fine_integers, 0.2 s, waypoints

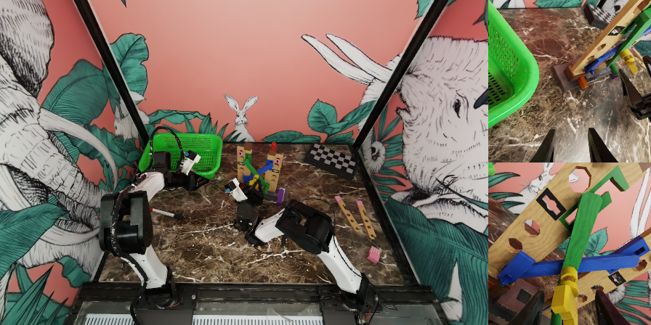R 384 11 135, 96 -27 2, -19 -63 75, 50. L 398 216 142, 38 -76 -53, -63 -63 45, 32. Camera -122 54 879, 64 0 -77, 1 -100 1
38397,1097,13478,17068,5101,15445,5044,39845,21624,14216,21762,-6114,8371,3188

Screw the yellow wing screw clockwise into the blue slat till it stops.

38286,1323,13373,15314,7493,13194,5034,39848,21628,14237,21738,-6133,8381,3213
